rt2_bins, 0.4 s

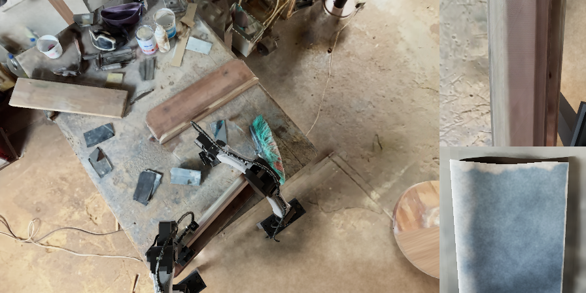R 440 -176 19, 24 -3 -97, -9 -100 1, 78. L 164 147 223, 3 -19 -98, -98 -21 1, 93. Camera 98 10 1415, 24 -17 -96, -57 -82 0

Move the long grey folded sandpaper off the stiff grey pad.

0 128 128 127 128 129 128 53 128 128 128 128 128 128 0
